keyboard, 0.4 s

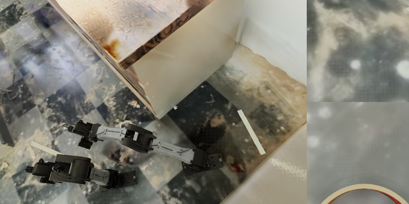R -616 1085 348, -64 75 16, 25 0 97, 91. L -794 1045 142, -78 62 5, 8 2 100, 51. Camera 1107, -18 88 43, 98 20 0

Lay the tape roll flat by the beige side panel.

L> a5 r1 s10 q2
